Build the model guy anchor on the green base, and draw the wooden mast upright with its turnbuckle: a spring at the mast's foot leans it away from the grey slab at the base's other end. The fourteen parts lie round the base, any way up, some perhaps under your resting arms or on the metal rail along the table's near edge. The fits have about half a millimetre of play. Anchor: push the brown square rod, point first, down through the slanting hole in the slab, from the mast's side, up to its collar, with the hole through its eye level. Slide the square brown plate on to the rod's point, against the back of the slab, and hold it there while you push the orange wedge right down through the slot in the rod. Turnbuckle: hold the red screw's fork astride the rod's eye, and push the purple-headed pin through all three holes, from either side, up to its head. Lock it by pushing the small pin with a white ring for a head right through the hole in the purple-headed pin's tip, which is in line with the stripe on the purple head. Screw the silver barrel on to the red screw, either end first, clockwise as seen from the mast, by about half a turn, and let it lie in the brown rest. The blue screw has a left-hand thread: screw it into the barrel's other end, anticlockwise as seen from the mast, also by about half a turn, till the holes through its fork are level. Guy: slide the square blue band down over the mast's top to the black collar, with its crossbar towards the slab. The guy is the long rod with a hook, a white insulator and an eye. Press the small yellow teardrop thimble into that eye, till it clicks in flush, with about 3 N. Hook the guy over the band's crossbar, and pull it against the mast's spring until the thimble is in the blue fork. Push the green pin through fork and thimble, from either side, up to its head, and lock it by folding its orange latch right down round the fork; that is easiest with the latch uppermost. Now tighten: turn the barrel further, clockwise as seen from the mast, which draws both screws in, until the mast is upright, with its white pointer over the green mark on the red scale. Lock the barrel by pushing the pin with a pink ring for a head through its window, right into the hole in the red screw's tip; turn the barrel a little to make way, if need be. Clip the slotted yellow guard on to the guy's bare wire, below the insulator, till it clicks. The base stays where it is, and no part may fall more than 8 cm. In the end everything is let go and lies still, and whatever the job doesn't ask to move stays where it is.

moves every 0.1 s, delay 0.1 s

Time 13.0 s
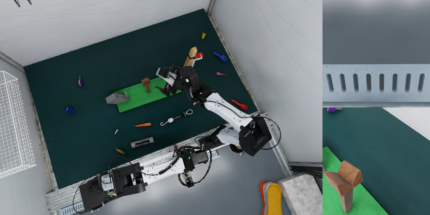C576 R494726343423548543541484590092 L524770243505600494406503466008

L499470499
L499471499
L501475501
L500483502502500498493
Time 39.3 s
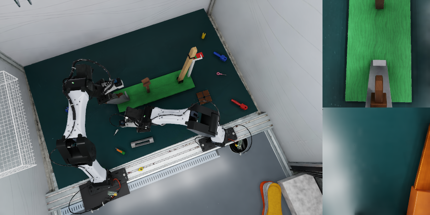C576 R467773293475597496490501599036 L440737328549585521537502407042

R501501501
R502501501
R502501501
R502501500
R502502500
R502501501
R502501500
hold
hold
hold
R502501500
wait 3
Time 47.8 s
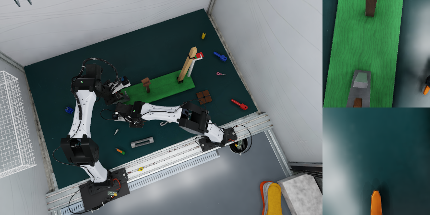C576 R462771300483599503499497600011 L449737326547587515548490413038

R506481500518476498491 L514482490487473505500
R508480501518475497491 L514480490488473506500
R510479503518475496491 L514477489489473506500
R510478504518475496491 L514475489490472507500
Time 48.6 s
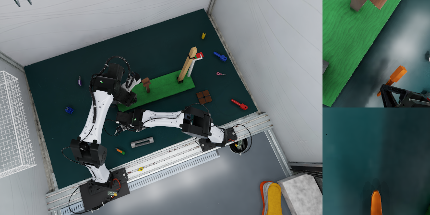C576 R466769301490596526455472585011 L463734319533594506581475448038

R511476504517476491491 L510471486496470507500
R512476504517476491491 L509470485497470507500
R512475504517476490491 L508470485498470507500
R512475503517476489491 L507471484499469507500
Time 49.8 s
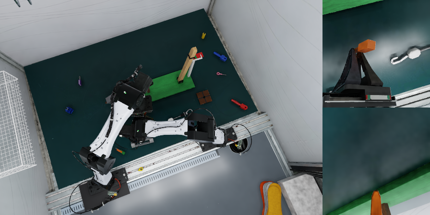C576 R474761305497580560407476527011 L477724306514599505598486515038

R512470504517479484491 L491482501506495502500
R512470503517480484491 L492483501506496502500
R512470503516481484491 L492483501507497502500
R510471502515483485491 L492483501507498502500
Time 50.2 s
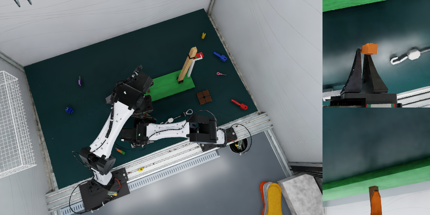C576 R477757306497572570401489507011 L477724305513599505597486519038

R510473502513485487491 L493483501507498502500
R510474502513487488491 L493483501506498501500
R510474501512487488491 L493483501506498501500
R508475501510490490491 L493483501506498501500
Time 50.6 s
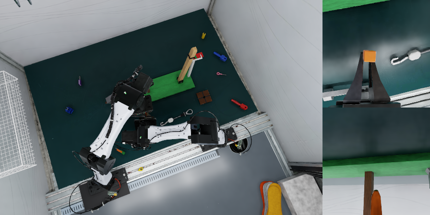C576 R478754306496565576400502493011 L477724305512599505597487519038

R508477501509491492491 L493483501506498501500
R508478501508492493491 L493483501506498501500
R507480500507494495491 L493483501507498501500
R506481499506495497491 L493484501507498501500
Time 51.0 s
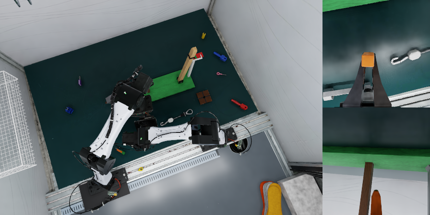C576 R478752307496561579401511487011 L477724305512599505597487519038

R506483499504496499491 L494485501506499501500
R506484499504497499491 L494488502505499501500
R506484499503497500491 L495491502504499501500
R505484499503497500491 L495491502504499501500
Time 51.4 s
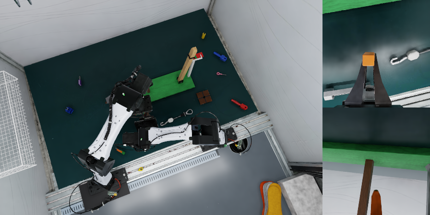C576 R479751307496560580402513485011 L477722305513599508597486520038

R505484499503497500491 L495491502504499501500
R505484499503498500491 L495491502504499501500
R505484499503498501491 L495491502504499501500
R505484499503498501491 L495491502504499501500
R505484499503498501491 L496492502504499501500
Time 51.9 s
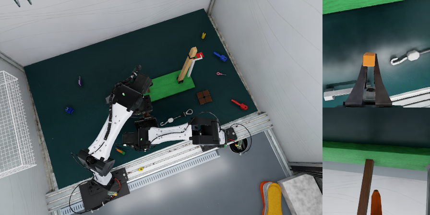C576 R479751307496560580402513485011 L476722305512599508597487520038

R505484499503498501491 L497493501503499501500
R505485499503498501491 L498496500
R505486499503498500491 L499498500
R504492500
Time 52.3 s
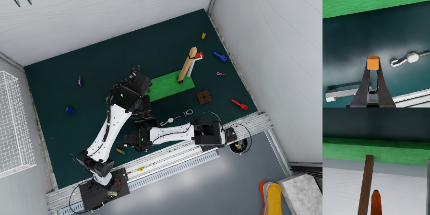C576 R479749307494559581402511485011 L476720306512599511597486520038

R503497500
R503498500
R503498500
R502499500
R502498500
R502499500
R502499500
R502499500
R502498500
R502499500
R502499499
R502499499
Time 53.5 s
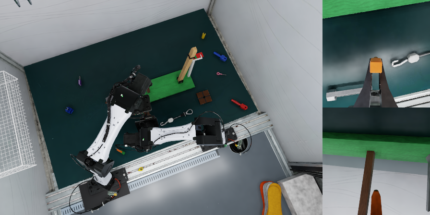C576 R479747307494558582402512484011 L475720306511599511597487520038

R502499499
R502499500
R502499500
R502499500 L500509505500501500505
L500517510500501500505
L499525512
L499529513
L499525513
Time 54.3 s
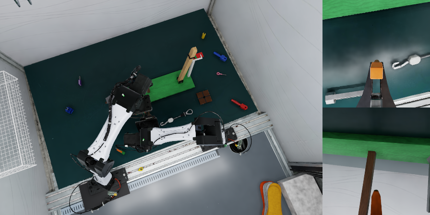C576 R480748307494557582402513484011 L476723306511599510597487520042

L500521512
L500520510
L500518507
L500517506
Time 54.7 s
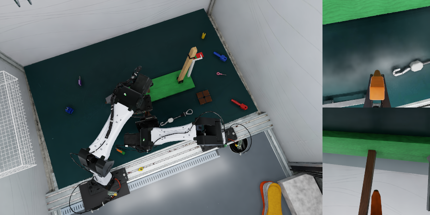C576 R480747307494557582402513484011 L476727308511599511597487520042

L500516506
L500517505
L500517504
L500517504
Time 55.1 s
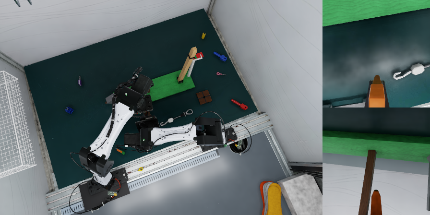C576 R480747307494557582402513484011 L476730309511599511597487520042

L500517503
L500514503
L500511503
L500509502
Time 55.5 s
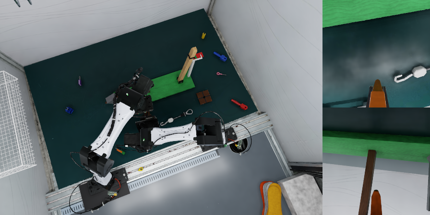C576 R480747307494557582402513484011 L477732309511599511597487520042

L499509501
L499509501
L499509501
L499509501
L499509501
L499508501
L499508501
L499508500
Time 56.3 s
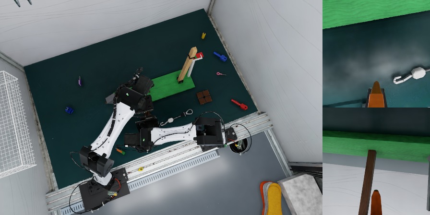C576 R480747307494557582402513484011 L477732310511599512597487520042

L499508500
L499507500
L499506501
L499506501
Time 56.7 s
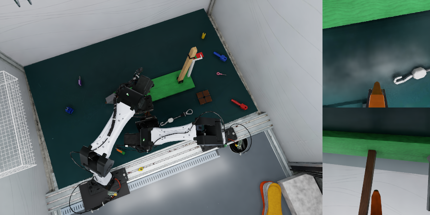C576 R480747307494557582402513484011 L477733310511599511597487520042

L499506501
L499506501
L499506501
L499506501
L499505501
L499505500
L499504500
L499504500
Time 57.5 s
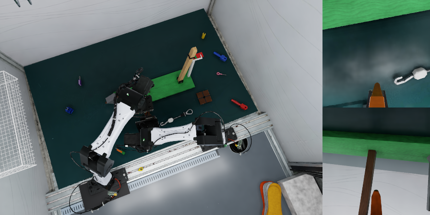C576 R480747307494557582402513484011 L477734310511599511597487519042

L499503501
L499502501
L499502501
L500502500
L500502500
L500502500
L500502500498500500460
L500502500498500500460
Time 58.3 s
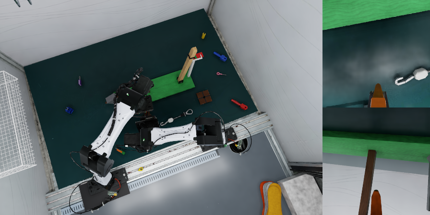C576 R480747307494557582402513484011 L477734310511599511597487519031

L500502500498500500479
L500502500498500500488
L500502500498500500488
L500502500499500500488
L500502501
L500502501
L500502501
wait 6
